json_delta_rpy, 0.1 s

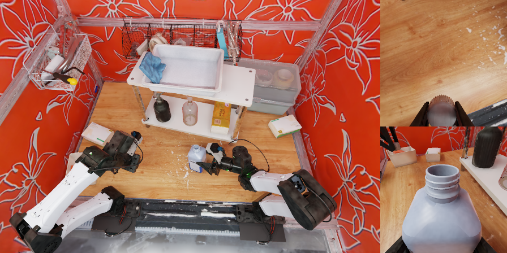R 205 -53 109, 34 90 -26, 93 -37 -5, 64. L 160 224 150, 40 -16 -90, -33 -94 2, 30. Camera -173 -21 932, 55 3 -84, 5 -100 0

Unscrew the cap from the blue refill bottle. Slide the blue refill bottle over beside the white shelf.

{"right": {"position": {"x": 0.9, "y": 14.9, "z": -1.0}, "rotation": {"roll": -0.3, "pitch": 0.2, "yaw": -0.5}, "grip": 0.25}, "left": {"position": {"x": -0.4, "y": 14.0, "z": -10.1}, "rotation": {"roll": -0.2, "pitch": -0.7, "yaw": 1.6}, "grip": 0.00}}
